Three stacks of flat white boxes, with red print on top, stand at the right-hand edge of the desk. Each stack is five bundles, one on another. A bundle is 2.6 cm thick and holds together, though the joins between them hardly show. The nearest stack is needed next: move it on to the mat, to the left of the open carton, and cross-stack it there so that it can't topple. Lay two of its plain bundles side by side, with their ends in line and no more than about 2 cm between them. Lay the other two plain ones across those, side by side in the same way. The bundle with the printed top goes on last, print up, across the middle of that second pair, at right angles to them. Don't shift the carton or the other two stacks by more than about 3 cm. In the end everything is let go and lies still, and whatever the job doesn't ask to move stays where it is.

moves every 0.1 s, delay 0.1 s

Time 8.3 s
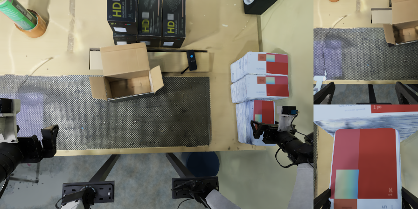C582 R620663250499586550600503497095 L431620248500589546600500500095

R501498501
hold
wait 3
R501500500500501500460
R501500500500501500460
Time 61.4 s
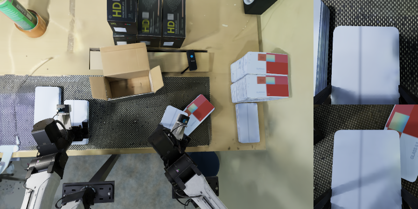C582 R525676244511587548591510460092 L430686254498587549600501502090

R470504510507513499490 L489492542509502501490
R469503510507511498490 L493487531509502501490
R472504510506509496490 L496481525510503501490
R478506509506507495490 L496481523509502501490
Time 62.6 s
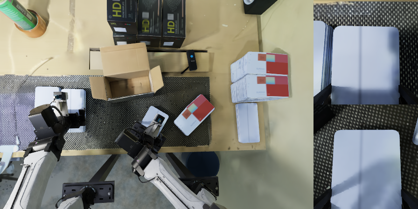C582 R507687245518588544587507451092 L426689264498586550600501501090

R506507505502502491490 L499507504
R506509504501502492490 L499509502498500499490
R506509502500502493490 L500510500
R505509501500501494490 L500510499
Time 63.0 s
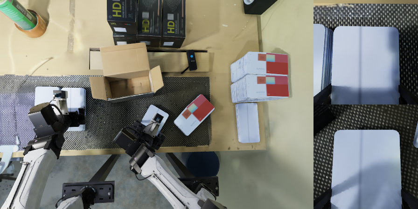C582 R507688246522586545587504451092 L426689266499586550600501501090

R505508500499501494490 L501510498
R505508499499501495490 L501509498
R505508499499501495490 L501509498
R505508499499501495490 L501509497
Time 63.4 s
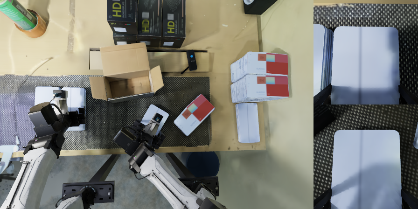C582 R507689246523586546587503451092 L426689266499586550600501501090

R505507498499501496490 L501509497
R505507497499501496490 L501508497
R506507497499501496490 L501508496497500499490
R505507497499501497490 L501508494496500499490
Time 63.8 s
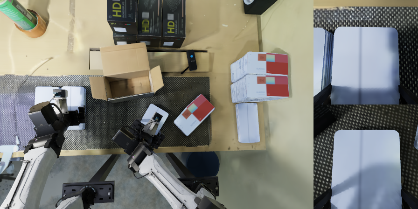C582 R507689247524585546587503450092 L425689267499586552600501501090

R505507497499500497490 L501508493496500499490
R505507497499500497490 L501508492496500499490
R506507497499500497490 L501508492496500499490
R506507497499500497490 L501508492496500500490
R503503498499500498514 L501504496498500500514
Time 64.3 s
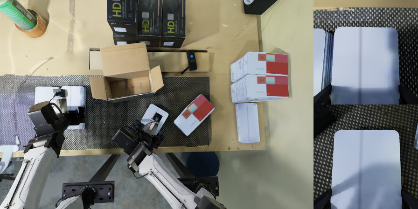C582 R507689247524585546587502450092 L425689268499585552600501501090

R500500500500500500500 L500500500500500500505
R500487500503500503500 L500487500504500501500
R498471501507500508500 L499471501509500502500
R498454502511500512500 L499453501515500504500
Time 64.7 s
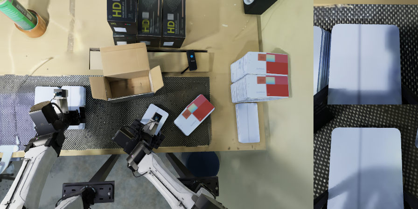C582 R507689247525586546587502450094 L426690267499586551600500501094

R498442503513500516500 L499441503518500505500
R513455502510497510500 L507454496514502503500
R530473500506495503500 L516473487508504501500
R542490499502493497500 L524490478502505499500
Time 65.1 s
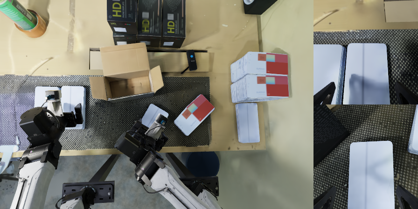C582 R508676247513583554586518451094 L425676268496577564600504501094

R545493501501491495500 L528495476499506498500
R540490503502489496500 L529493476499506498500
R538488504503487497500 L528492476500506497500
R538489505503486497500 L529494476499505497500
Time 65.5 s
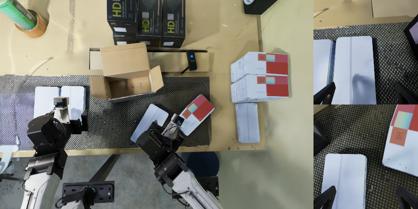C582 R524677246516584552588512454094 L433675262501577564600504495094

R538490505503486496500 L530495477499505497500
R537490505503485496500 L531496480499505497500
R536490505504485496500 L530497480499503498500
R536490505504485495500 L529497483498503498500
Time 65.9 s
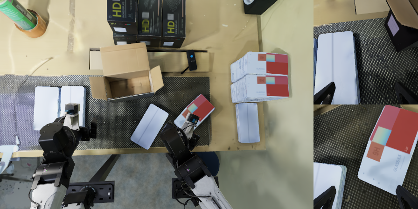C582 R539676246515584552592508461094 L444675257508577563599501486094

R536490505504484495500 L529497484498503498500
R535490506504483495500 L527497487498503498500
R535490506504483495500 L527497487499503498500
R534490506504483494500 L527497489499503498500
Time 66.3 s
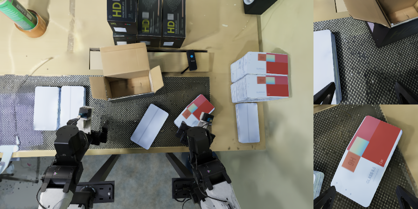C582 R553676246515584552594504467094 L455675254515578561598497478094

R534490507505482494500 L527497490499502498500
R534490507505482494500 L527497492499502498500
R535489507506482494500 L527497494499502498500
R534488509506481493500 L527497496500502499500
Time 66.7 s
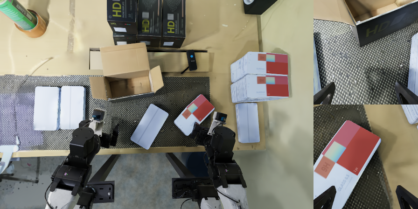C582 R567677246514585552597500475094 L465675251522579558596494471094

R534489509506480492500 L528494499501502499500
R535489510506479492500 L530490502502501498500
R536486513507479491500 L530487505504501497500
R538482516509481491500 L531485507504501496500
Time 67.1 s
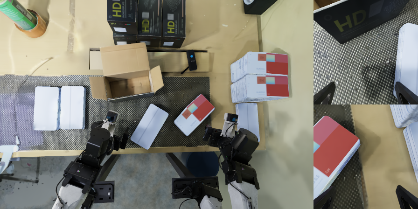C582 R581679244511586550599496485094 L475678248526581552594492465094

R539479518510482491500 L531485506504501496500
R541480517510483491500 L532485507504502496500
R542481517509483490500 L533485506504502496500
R542482516509483490500 L533486506504502496500
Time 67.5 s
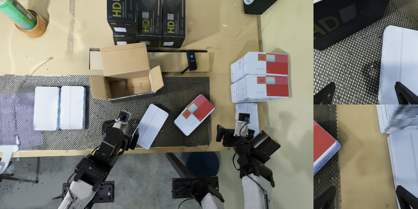C582 R594679245508585552600494494094 L486679248531581549591490460094

R541483516508483489500 L532487506504502496500
R529482514508486490500 L522486506505500497500
R525485513507489492500 L521488506504501498500
R523487512506492494500 L522489506503501498500
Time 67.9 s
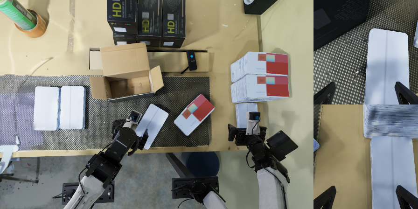C582 R606679247507584554599490504094 L494679248534581547589488456094

R526489511506495496500 L524490506503502499500
R520488509506496496500 L518489506503501499500
R516487508506497496500 L515490505504501499500
R515487509505498496500 L513490506503500499500
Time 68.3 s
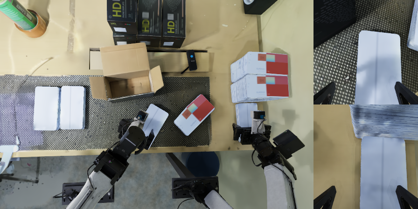C582 R612681248506584554599489506094 L500680248536582545587488453094

R516488509505499497500 L514491505503501499500
R515489508505499497500 L513490505503500499500
R514489507505499497500 L513490504503501499500
R514488508505499497500 L513490504503501499500
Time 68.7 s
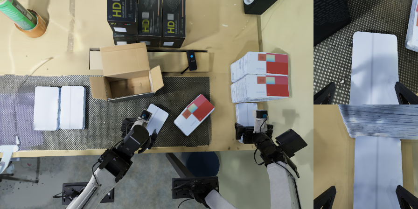C582 R615682248506584553599490504094 L503681248536583543586488451094

R514488508505499497500 L512491505503501499500
R513487508505499497500 L511490504503500499500
R509487507505498497500 L508489504503500499500
R507486507505498497500 L507487504504499499500
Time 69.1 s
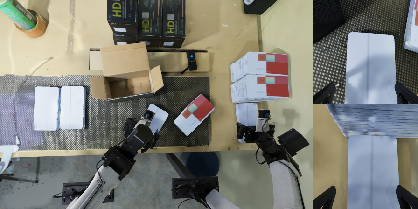C582 R617683249506585553599490503094 L505683248536584541585488449094

R506486507505498497500 L505487505504499499500
R505486507505498497500 L504488504504499499500
R505487506505498497500 L503488505503499499500
R505487506505498497500 L503488505503499499500
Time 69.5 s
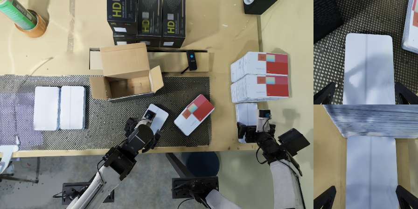C582 R618682249507585553599490503094 L506682248537583542585488449094

R504487506505498497500 L503489504503499499500
R504489505504498497500 L501493501
R502491504503498497500 L499496500
R502493502502499497500 L499496500
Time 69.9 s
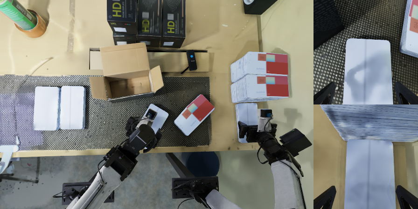C582 R618681250506583556599489505094 L507680249537582544585489449094

R502494501 L499497500
R501496500 L499498500
hold
hold
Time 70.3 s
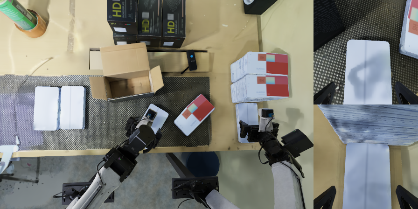C582 R619679251508582557599487505094 L507679249537582544585489449094

R499502499
R499502499
R499502499
R499502499
R499502499
R499502499
R499502499
R499502499
R499512498498501503500 L501510499498500502500
R499520497496501505500 L501519498496500504500
R499523497495501506500 L501522498495500505500
R499526497495501507500 L501524498495500505500
R500522498495501506500 L501521499495500504500
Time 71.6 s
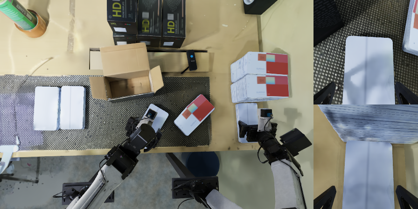C582 R618682251506583556599490505094 L507683249535584542586490450094

R501515499497501504500 L501514500497500503500
R502510500498500503500 L501510501498500502500
R503505500 L501507500
R503505501 L501507500
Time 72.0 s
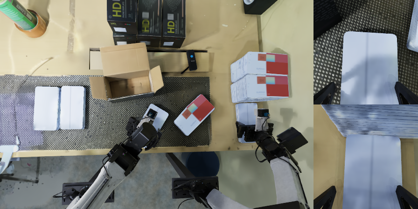C582 R618686250503584553600493505094 L507686249533585540586490450094

R507505501499501502500 L504508498498501502500
R509505501499502502500 L507508496498502502500
R510505500 L508507494499503501500
R507507499 L506509494498502502500
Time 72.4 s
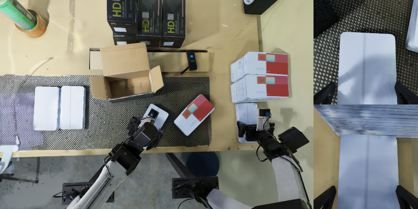C582 R620686250504585553600493504094 L508686248533586539585490448094

R505509500498501503500 L504512496498502502500
R503511500498501503500 L503514497497501503500
R503508501498501502500 L502511497497501502500
R502506500 L503507498
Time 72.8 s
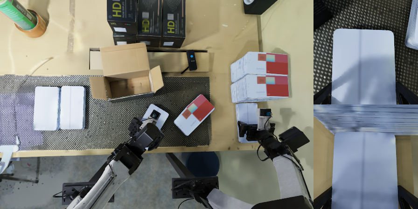C582 R621688250503585552600494503094 L509688247532587538585491447094

R502502500500500505500 L501504499502500505500
R501501500500500509500 L501503499505499509500
R500501500500500509500 L500503499505499509500
R498502500500500507500 L498504500503499506500
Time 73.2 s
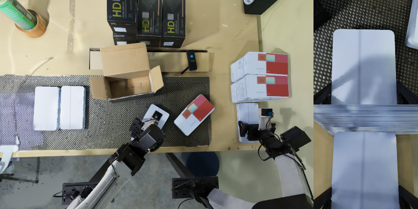C582 R623688250501585552600497502094 L510688247529587540584496447094

R495503499500499505500 L496506502501498504500
R495504499499499504500 L496506501500498503500
R495505499499499504500 L496506501500498503500
R495505499499499504500 L496506501
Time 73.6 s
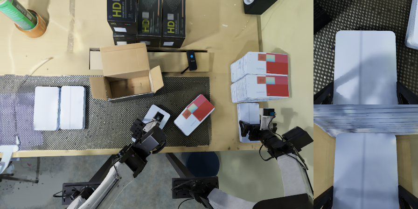C582 R623687251499585553600499502094 L510688247527587542585499447094

R496504499499499503500 L497506501
R496503499 L497504500
R496502499 L497503500
R497502499 L498501500
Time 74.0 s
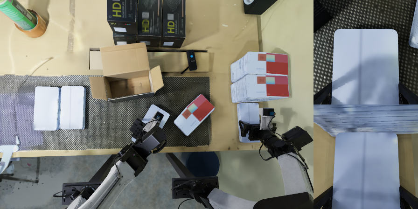C582 R622688251498585552600501503094 L510689247525587542585500448094

R497502499
R498502499
hold
hold
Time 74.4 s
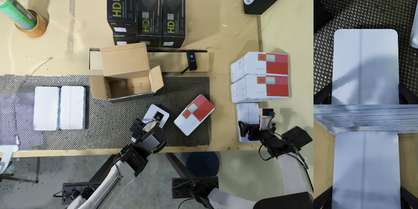C582 R622688250497585552600502503094 L510689247525587542585501448094

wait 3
R499500500500501500460 L500501499499501500460
R499500500500501500460 L500500499499501500460
R500501499500501500460 L500500499499501500460
R500500499500501500460 L501500498499501500460
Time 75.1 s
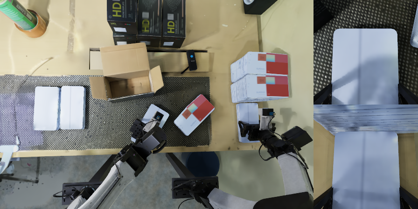C582 R622688250497585552600502503092 L510689247524587542585501448092

R500501499500500500460 L501500498499501499460
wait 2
R499487496502501497490 L500486498502501496490
R498473493505502493490 L499472498506501493490
R489467492505504493490 L489466496506494492490
